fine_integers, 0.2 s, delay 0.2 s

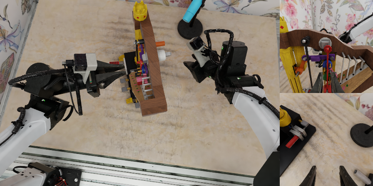R 476 -142 108, 53 53 -66, 74 -67 6, 39. L 338 79 287, 33 -94 6, -94 -33 0, 14. Camera 159 1 764, 25 4 -97, 13 -99 -1
47638,-14158,10794,-23864,-10970,-11161,3899,33757,7857,28675,13981,-9995,14882,1403

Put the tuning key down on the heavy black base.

48809,-18993,8576,-27337,-7558,-7422,3938,33751,7846,28676,13979,-9997,14880,1347
